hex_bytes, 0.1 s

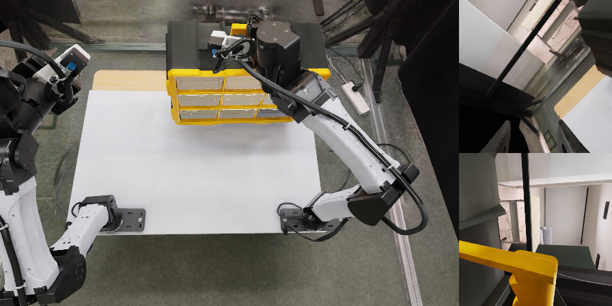R 80 516 505, -18 22 96, 3 -97 22, 20. L -297 494 369, 13 32 94, 62 71 -33, 44. Camera 934, 5 93 35, 100 -5 0

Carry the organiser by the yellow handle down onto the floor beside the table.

76583C83680B7EA804FFF80080080080080080083E
